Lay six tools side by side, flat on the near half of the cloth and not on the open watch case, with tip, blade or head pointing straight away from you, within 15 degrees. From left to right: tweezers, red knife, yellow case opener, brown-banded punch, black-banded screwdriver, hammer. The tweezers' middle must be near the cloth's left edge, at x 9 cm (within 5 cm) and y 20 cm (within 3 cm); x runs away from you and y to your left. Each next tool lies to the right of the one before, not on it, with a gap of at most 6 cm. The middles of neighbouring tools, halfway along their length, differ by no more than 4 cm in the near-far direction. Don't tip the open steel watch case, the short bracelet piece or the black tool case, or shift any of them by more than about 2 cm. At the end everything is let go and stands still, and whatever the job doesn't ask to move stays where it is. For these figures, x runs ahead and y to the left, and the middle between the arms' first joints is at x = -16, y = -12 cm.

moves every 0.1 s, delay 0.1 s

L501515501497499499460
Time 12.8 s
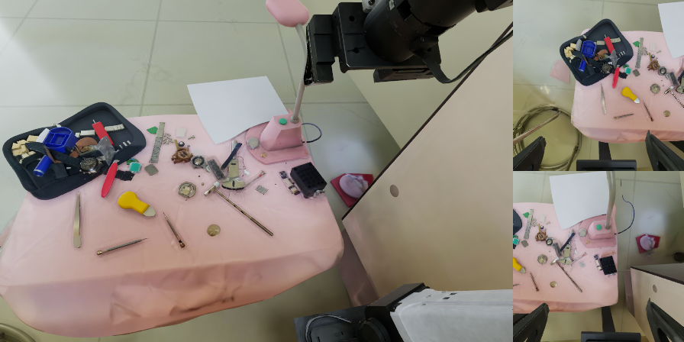C554 R532556328491588546598501519092 L422558306491589546598500520092

L503530501494498498460
L504540501492497498460
L505540501492496498477
L504539500492495499490
L503539500492495499500
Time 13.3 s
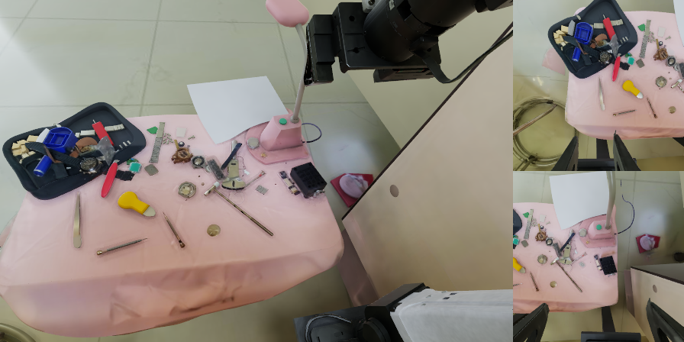C554 R532556328491588546598501519092 L423574307494594535598498521030

L503540501492494499500
L502542501491494499500
L502543501491494498500
L502543501490494498500
L503543501490495498500
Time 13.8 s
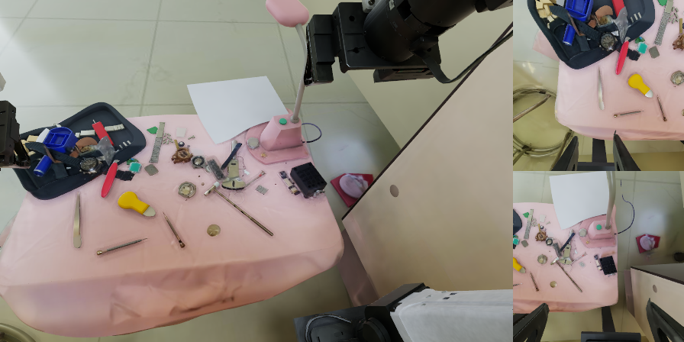C554 R532556328491588546598501519092 L425591307496597523597498525030

L503543501491495499500
L502544500491495499500
L502543500490495499500
L502540499491495499500
L502529499493496499500
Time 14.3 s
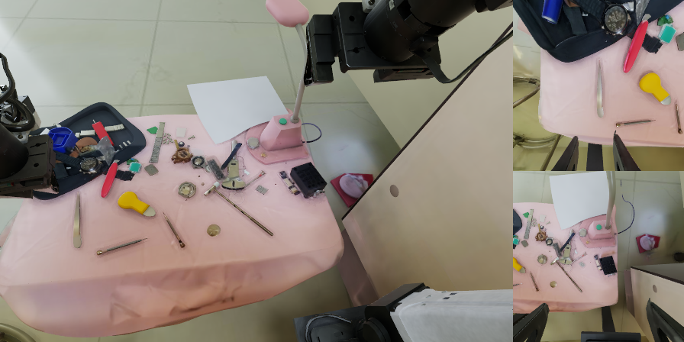C554 R532556328491588546598501519092 L426609307498600510596499529030

L501523499495496500500
L500521501496496500500
L501522500495497500500
L501519499495497500500
L501516500496498500500
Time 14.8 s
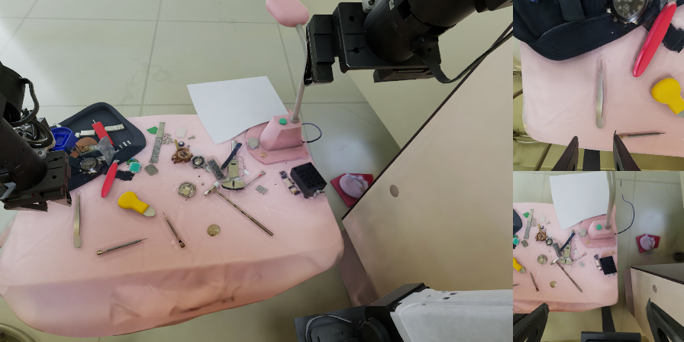C554 R532556328491588546598501519092 L426618307500600503595499532030

L501513500497498501500
L501512500497498501500
L501511499498498501500
L500511500498498500500
L500511499497498500500
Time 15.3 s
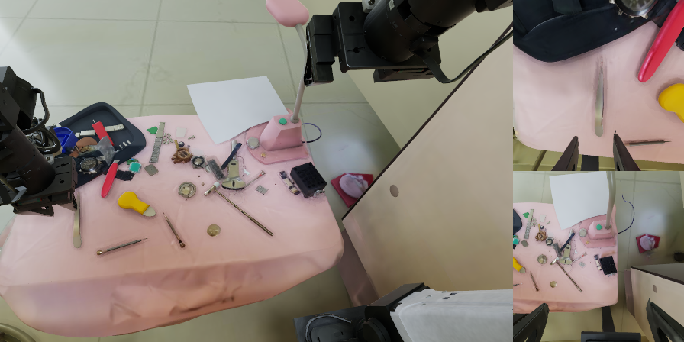C554 R532556328491588546598501519092 L427622307500600500594500533030

L500509500
L500505500
L500503501
L500502501
L500502501
L500502501
L500502501
L500502501
